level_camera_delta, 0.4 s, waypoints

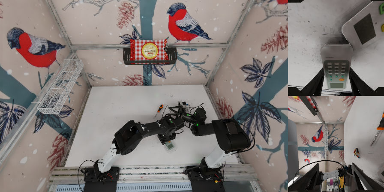R 173 708 454, -92 1 38, 0 100 -1, 75. L 150 847 315, 8 100 3, 88 -9 46, 56. Camera 875, 0 77 64, 100 0 0

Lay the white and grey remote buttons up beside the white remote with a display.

R500500500500500500501 L481509491496500510484
